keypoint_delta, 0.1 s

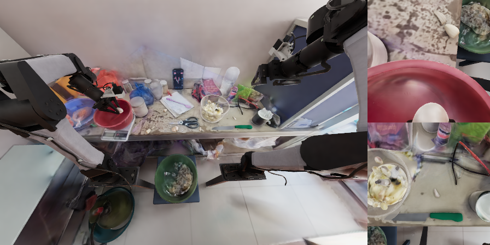R 339 242 377, -2 86 51, 100 1 3, 92. L -337 412 364, 48 87 -7, 14 -15 -98, 28. Camera 555, 2 82 58, 100 -2 0

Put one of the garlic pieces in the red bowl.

R500500500 L485527496510494508512493495
